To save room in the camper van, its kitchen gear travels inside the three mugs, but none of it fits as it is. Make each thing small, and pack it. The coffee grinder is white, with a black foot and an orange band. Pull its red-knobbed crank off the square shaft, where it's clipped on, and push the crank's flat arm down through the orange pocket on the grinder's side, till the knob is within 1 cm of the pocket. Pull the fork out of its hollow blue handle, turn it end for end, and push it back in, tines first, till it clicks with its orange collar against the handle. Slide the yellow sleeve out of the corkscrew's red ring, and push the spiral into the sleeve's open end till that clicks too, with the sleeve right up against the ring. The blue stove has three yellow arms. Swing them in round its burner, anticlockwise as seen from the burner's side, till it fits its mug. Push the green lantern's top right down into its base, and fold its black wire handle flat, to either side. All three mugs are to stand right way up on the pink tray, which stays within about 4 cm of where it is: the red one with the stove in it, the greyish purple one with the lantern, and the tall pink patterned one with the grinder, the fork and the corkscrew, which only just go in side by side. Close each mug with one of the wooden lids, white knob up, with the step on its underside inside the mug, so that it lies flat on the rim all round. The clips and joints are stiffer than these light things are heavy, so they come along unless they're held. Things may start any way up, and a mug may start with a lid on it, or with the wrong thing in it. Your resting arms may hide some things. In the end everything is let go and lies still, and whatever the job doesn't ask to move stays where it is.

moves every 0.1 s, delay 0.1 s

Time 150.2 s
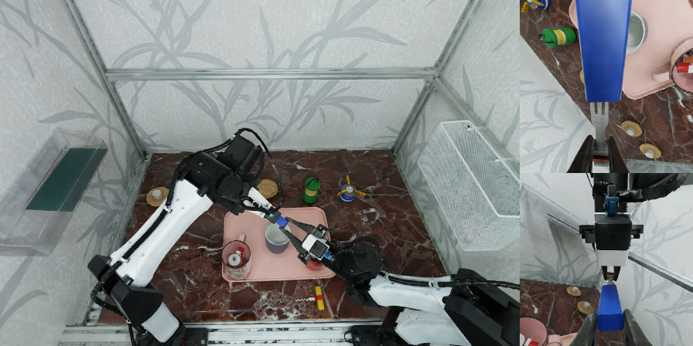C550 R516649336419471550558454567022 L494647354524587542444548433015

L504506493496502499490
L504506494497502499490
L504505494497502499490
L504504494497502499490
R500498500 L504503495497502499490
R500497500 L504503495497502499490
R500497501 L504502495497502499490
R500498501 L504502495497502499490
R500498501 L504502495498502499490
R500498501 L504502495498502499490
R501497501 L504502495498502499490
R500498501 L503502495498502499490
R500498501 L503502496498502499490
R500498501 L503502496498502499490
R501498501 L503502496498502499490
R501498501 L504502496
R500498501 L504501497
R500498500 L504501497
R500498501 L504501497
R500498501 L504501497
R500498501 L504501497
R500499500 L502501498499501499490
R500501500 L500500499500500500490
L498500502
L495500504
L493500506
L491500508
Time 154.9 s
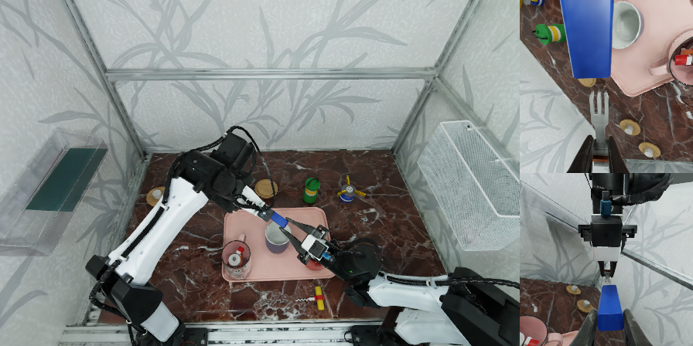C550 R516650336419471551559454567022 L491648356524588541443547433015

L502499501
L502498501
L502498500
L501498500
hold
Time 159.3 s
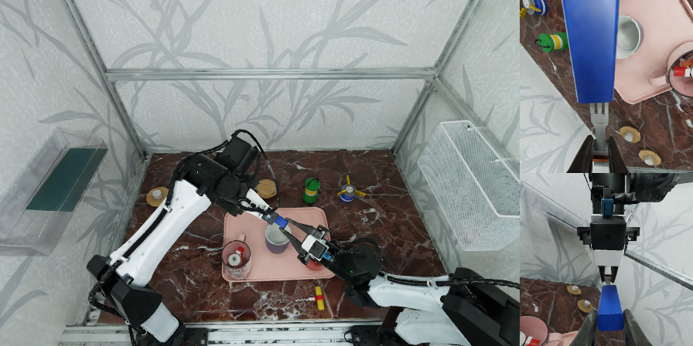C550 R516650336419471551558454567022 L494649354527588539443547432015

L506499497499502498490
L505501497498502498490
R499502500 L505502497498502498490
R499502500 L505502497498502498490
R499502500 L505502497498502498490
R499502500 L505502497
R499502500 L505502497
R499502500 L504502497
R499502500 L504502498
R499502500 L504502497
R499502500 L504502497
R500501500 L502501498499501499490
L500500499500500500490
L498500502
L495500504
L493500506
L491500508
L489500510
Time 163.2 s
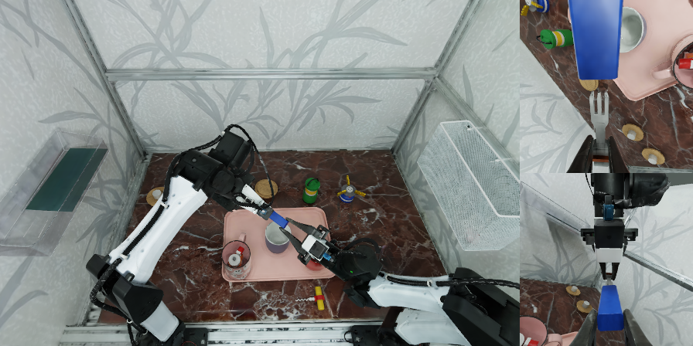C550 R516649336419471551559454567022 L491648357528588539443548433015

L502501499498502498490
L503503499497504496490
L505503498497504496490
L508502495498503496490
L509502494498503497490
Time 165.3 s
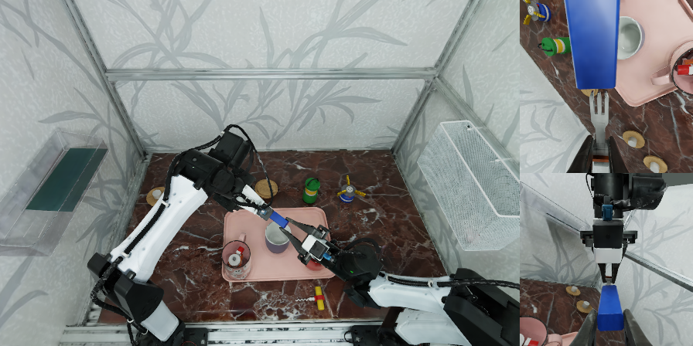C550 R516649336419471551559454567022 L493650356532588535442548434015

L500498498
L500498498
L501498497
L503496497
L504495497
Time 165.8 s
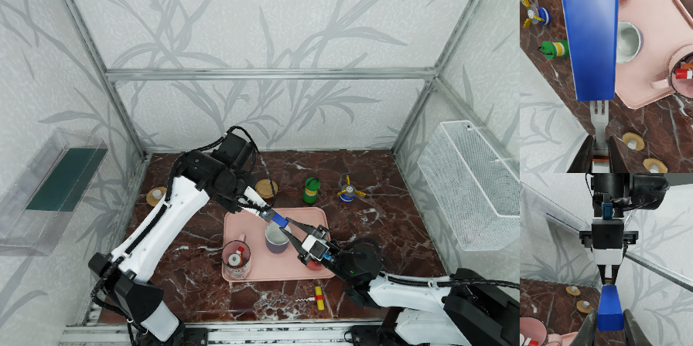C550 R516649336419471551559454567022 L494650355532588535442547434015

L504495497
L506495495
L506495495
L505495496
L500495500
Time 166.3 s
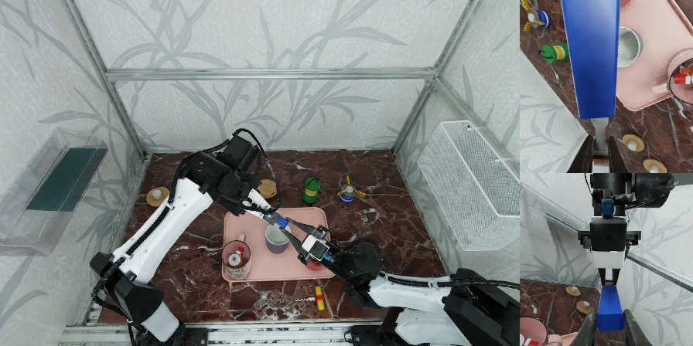C550 R516649335419471551559454567022 L497650354532588535442547434015

L498495501
L498495501
L498495501
L498495501
L498496501
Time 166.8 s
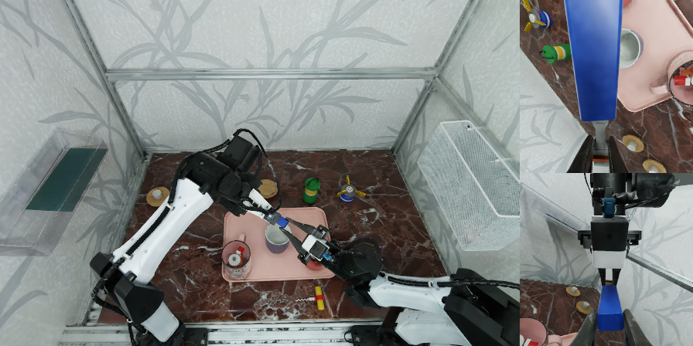C550 R516649336419470551559454567022 L497650353532588535442547433015

R500502500 L498497501
R500503500 L498498501
R500504500 L499498500
R500504500
R500504500
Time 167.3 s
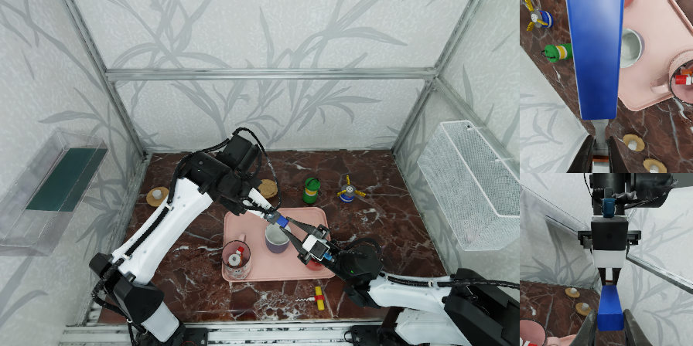C550 R516648335419470551559454566022 L497649353532588536442548434015

R500504500
R500504500
R500502500 L500501500
R500501500500500500490 L502502500
L497502504
L494502507
L492502508
L494502507
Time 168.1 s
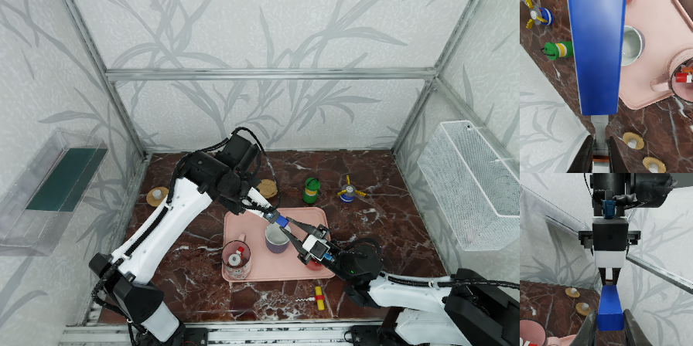C550 R516648335419470551559454566022 L496649354531588536443548433015

L496502506
L497502505499503499490
L497502506499503499490
L496503506499503499490
L498504505498504499490
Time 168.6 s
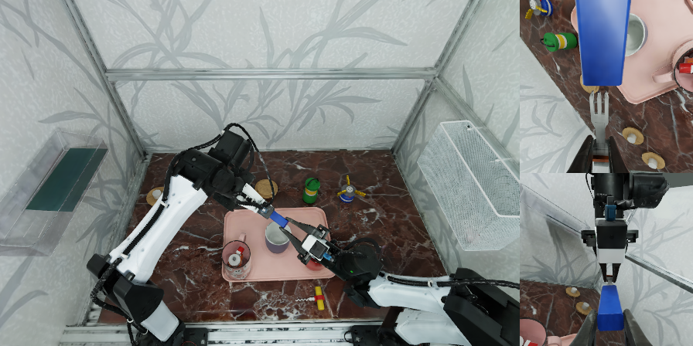C550 R516649335419470551559454567022 L492648357530587538444549433015

L500505503498504499490
L503505501498504499490
R501498500 L504506500498504500490
R501498500 L504506500498503500490
R501498500 L504506500498503500490
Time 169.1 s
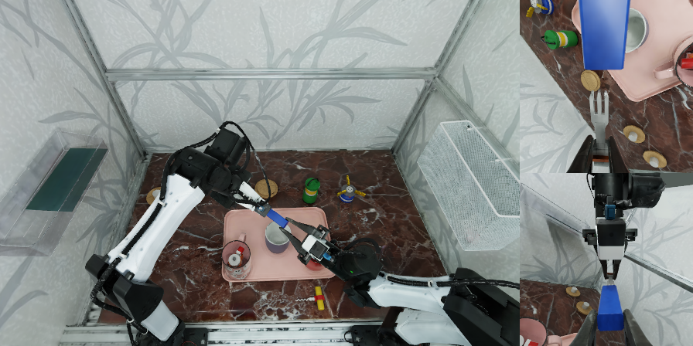C550 R516649335419470551559454567022 L491647358531587538444549433015

R501498500 L504506500498503500490
L503506501498502500490
L502506501
L501506502
L500504502
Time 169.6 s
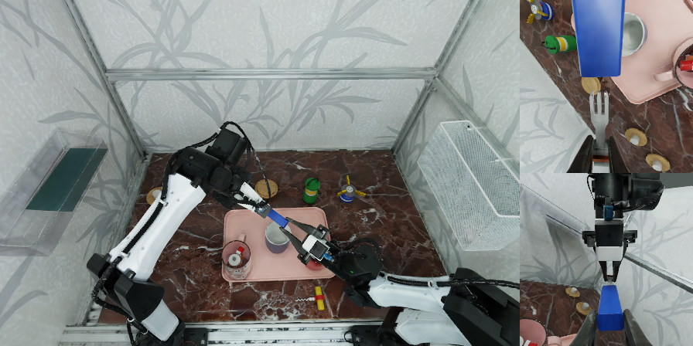C550 R516648335419470551559454567022 L492648358532587536442549435015

L500503501
hold
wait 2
L500499497502499501490
L501496493504498501490
L502495492504498501490
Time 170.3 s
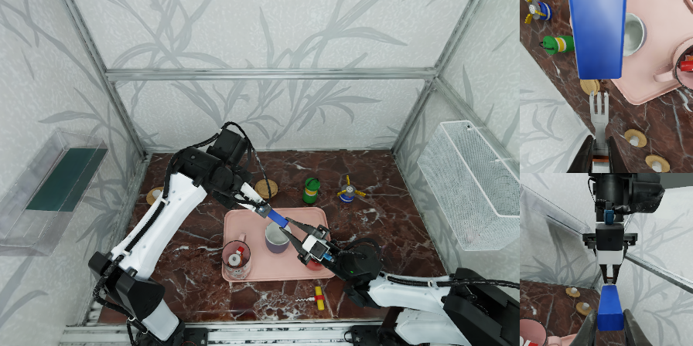C550 R516648335419470551559454567022 L492650358532588536442548434015

L502491493505498501490
L500488495505497500490
L498489497504497500490
L497490497504497499490
L497490497504498499490
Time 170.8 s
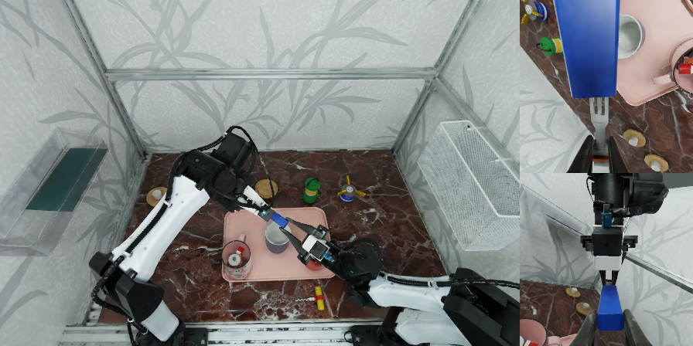C550 R516648335419470550559454567022 L493650357530588536441547434015

L497490497504498499490
L498491497503498500490
L499495498
hold
hold
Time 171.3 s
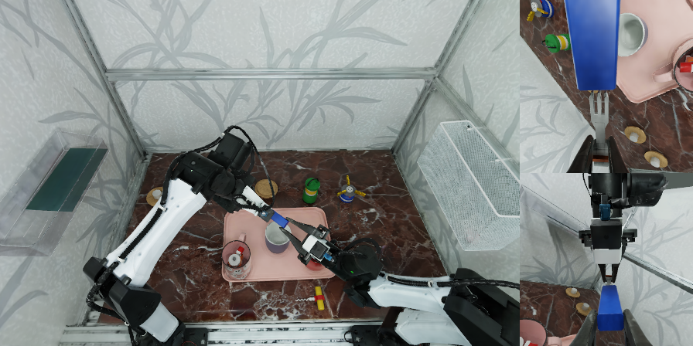C550 R516648335419470550559454567022 L493648356530587540443550435014

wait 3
L500500499
L501499498500501500490
L503499497
L505499495
L507498495
L507498496
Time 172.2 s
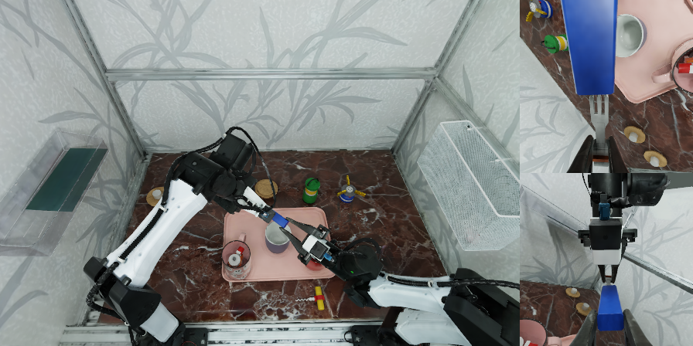C550 R516648335419470550559454567022 L493648355530587540442549435014

L506498497
L507498496
L507499496
L507500497
L507501497
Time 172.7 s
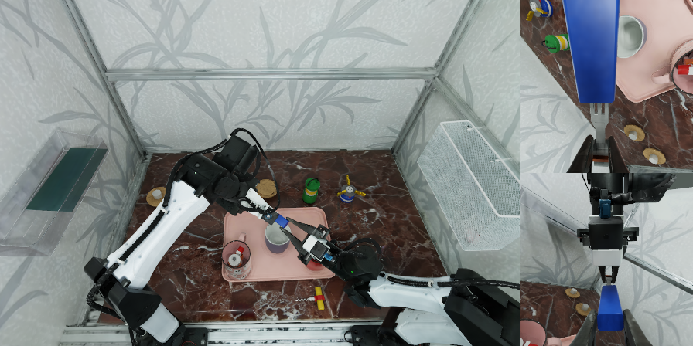C550 R516648335419469550559454566022 L494647354528587541442550435014

L507501497499502498490
L507501497499502498490
L507501497499502498490
L507501497499502498490
L507501497499502498490
L506501498499502498490
L506501498499502497490
L506501498499502498490
L506501498499502498490
L505501497499502498490
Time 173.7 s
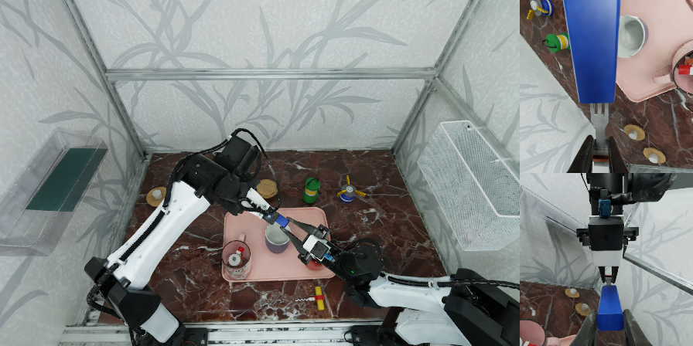C550 R517648335419469551559454566022 L495647354528586542443550435015

L505501497498502498490
L504501497498502498490
L504501497
L504501497
L504501497
L504501497
L504501497
L504501497
L504501497
L502501498499501499490
R500501500 L500500499500500500490
L497500502
L495500504
L493500506
L491500508
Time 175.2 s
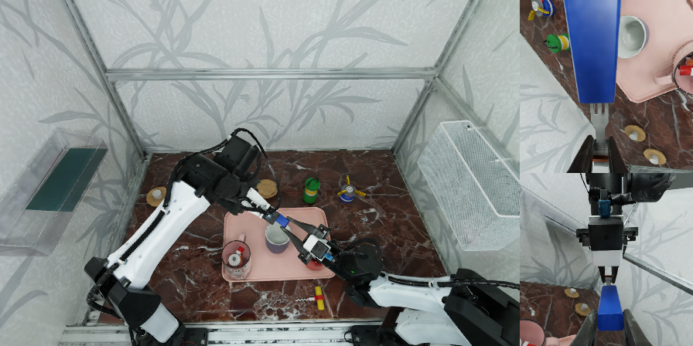C550 R517648335420469551559454566022 L495647354529586541443550435015

L489500510
L486500512
R500502501 L486500512502498503490
R500502501 L486500512503497504490
R500502501 L485500512503497505490
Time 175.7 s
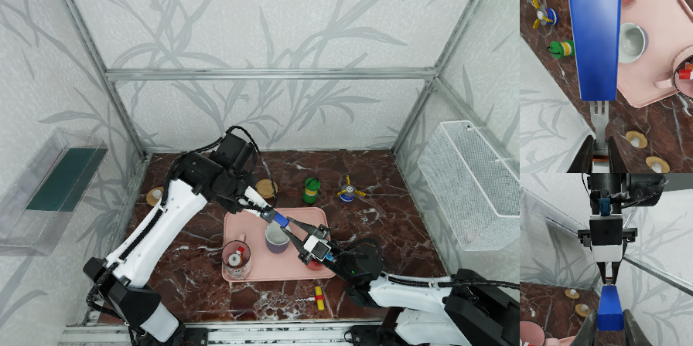C550 R517647335419468550559454566022 L495647354534586538443551435015

R500502501 L485500512503496505490
R500502501 L485501512503496505490
L485500512504496506490
L485500511504496506490
R501497499 L486500511504495506490
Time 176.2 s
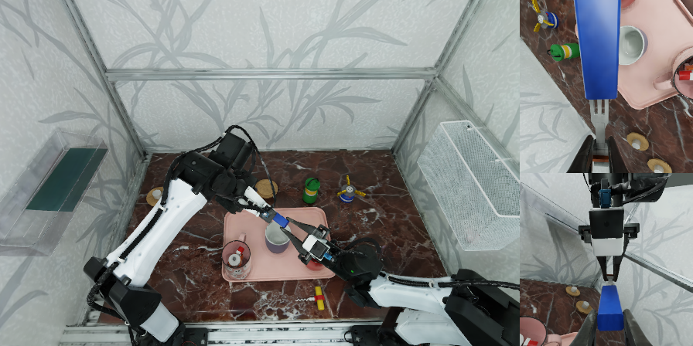C550 R517649336419471551559454567022 L495647354535586537442551436015

R501496499 L486499511504495505490
R501495499 L488499509504495505490
R501494499502500503490 L491498507503496504490
R501494499502500503490 L494498504502498503490
R501494499502500503490 L497499502
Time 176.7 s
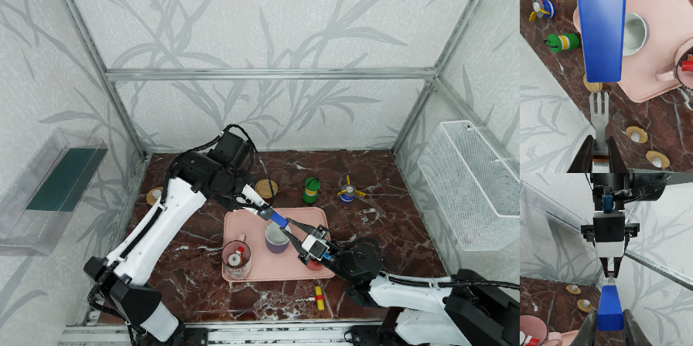C550 R516649336419472551558454567022 L493647357531586541443551436015

R501495499 L498502500
R501496499 L498503499
L499502498
L499502498
L500502498
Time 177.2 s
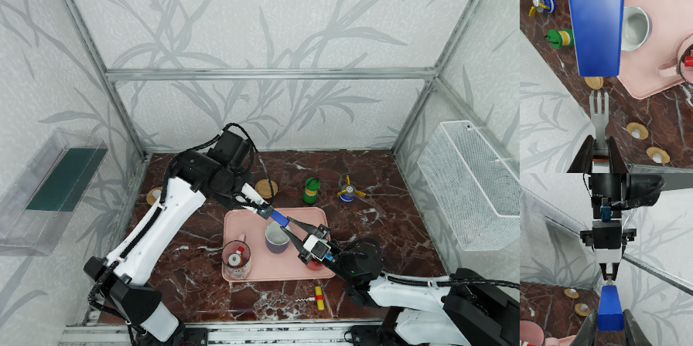C550 R517648335420468550559454566022 L492646357529586542442551436015

R500502500 L500502498
R500502500
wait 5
L502500499
L503499499500501499490
L505499497
L507499495
L507499496
L505499497
L504499497
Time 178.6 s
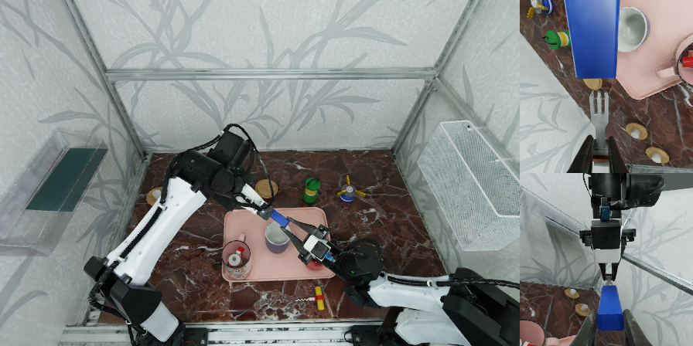C550 R517648335420468550559454566022 L492647357529586541442550436015

L504499497
L504499497
L504499497
L503499498
L501499499
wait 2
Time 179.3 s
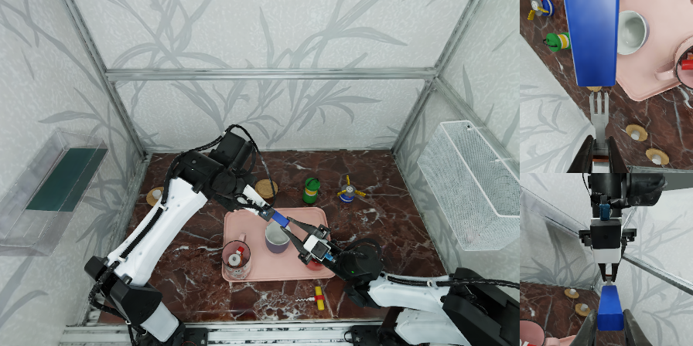C550 R517648335420469551560454566022 L493647356529586541442550436015

L500498500
L500498500
L501499499
L501500498
L503499496
L504498495
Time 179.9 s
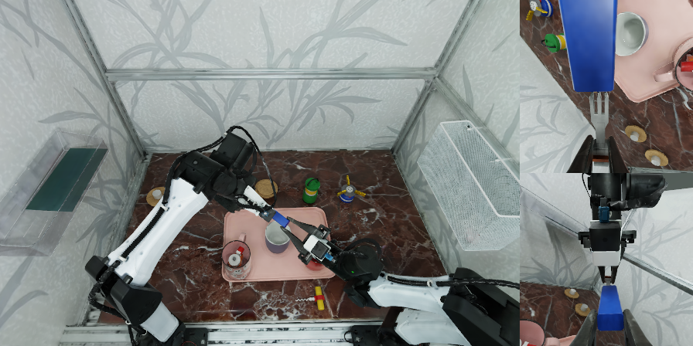C550 R517648335420469551560454566022 L493648356529587540442550435015

L505495496
L505495498
L505495498
L506495496
L507495496
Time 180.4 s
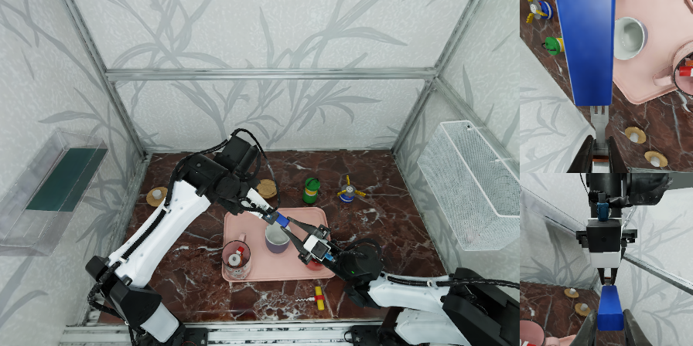C550 R517648336420469551560454566022 L495648355529587541442550435015

L506495496
L506495496500502497490
L506495496499502497490
L507495496499502497490
L507495496500502497490
L506495496500502497490
L506495497500502497490
L506495497500502497490
L506496497500502497490
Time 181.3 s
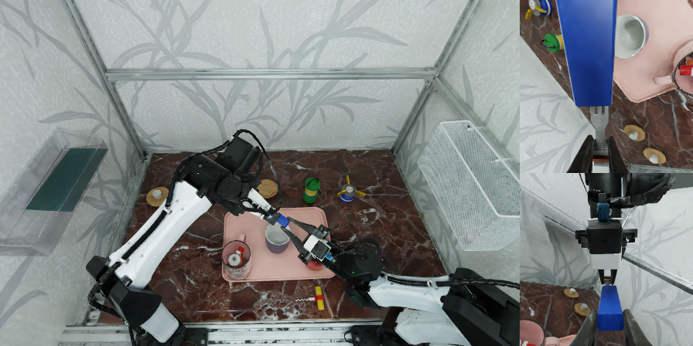C550 R517648336420468551560454566022 L495648354527587542442550435015

L506497497499502498490
L505498497
R499502501 L505498497
R498504501 L504501498
R498504501 L504502498
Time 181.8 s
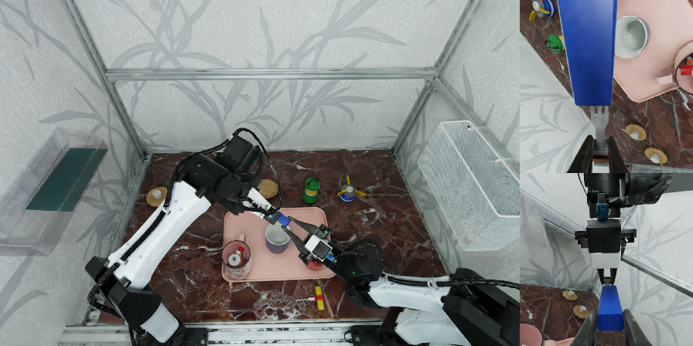C550 R517647335420467551561455565022 L495646354528586543443551436015

R498504501 L504501498
R498504501 L504501498
R498504501 L504501498
R498504501 L504501498
R498504501 L504501499
R498504502 L504501499
R498504502 L504501499
R499503502 L504501499
R499502501 L502501499500501499490
R500500500500500500490 L500500499500500500490
L497500502
L494500505
L491499508499501499490
L490498510499502499490
L488497512500502499490
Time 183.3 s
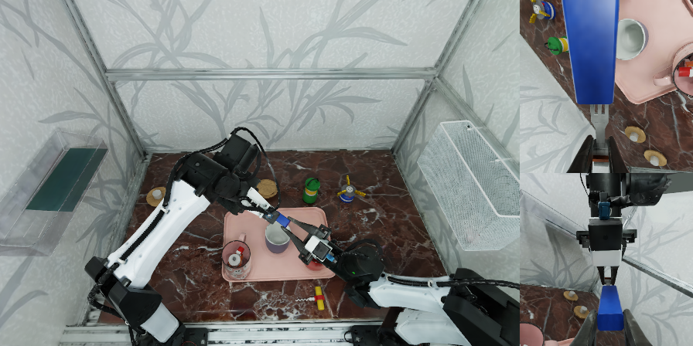C550 R517647335420467550560454566022 L495646354531586540443550435015

L487500511
L482500516503499504490
L479499519503498505490
L477498520504498505490
L477499519505497505490
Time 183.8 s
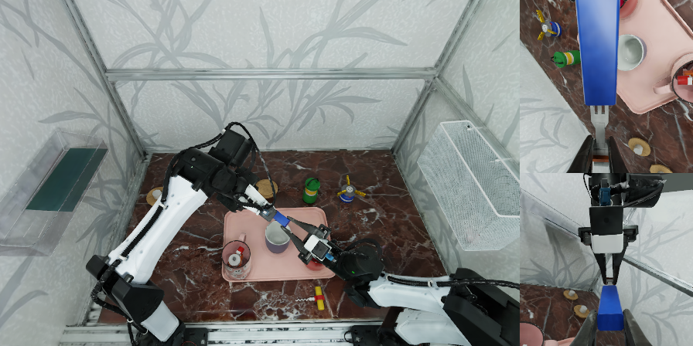C550 R517647335420467550560454566021 L497645353539586532442551437015

L477499518506495506490
R501502500 L477499519507494508490
R500502500 L477500519507493508490
R500502500 L476500519507493508490
R500503500 L476500519507493508490
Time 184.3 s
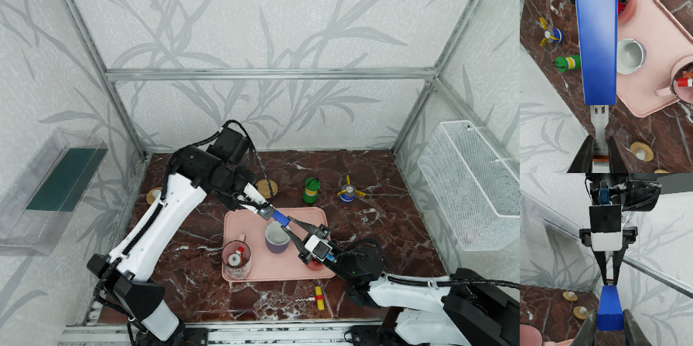C550 R517646335420467550560454565021 L497645353542586530441551437015

R500502500 L478500518507493508490
L481500515506493508490
L484501512505494508490
R503492498502500503490 L486504508503495508490
R504488497504500504490 L487507505502496507490
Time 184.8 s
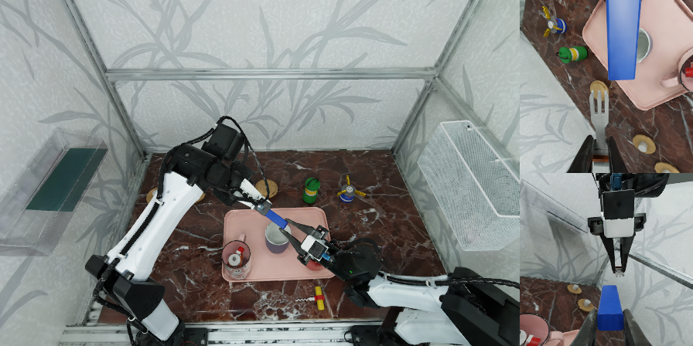C550 R516650336419472551558454567021 L495643357540584535442553438015

R504488497504500504490 L490507503501497506490
R504488497504500504490 L493506501500498505490
R503489498503500504490 L495506499499499503490
R503491499502500503490 L497505498
R502494499 L499505497
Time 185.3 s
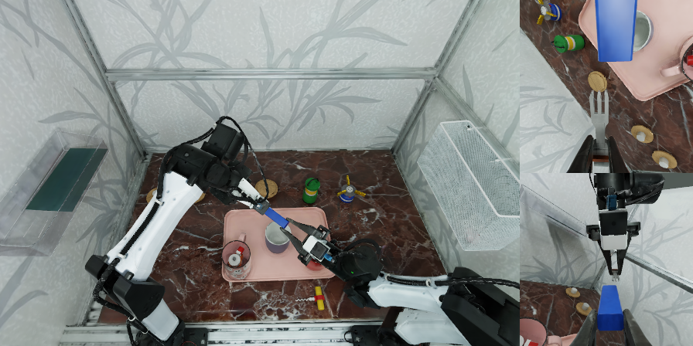C550 R517649335419469550559454566021 L492644359534585539441552438015

R501497500 L500502497
L500501498
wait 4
L501498496500498501490
L502498493500497502490
L501497493500497502490
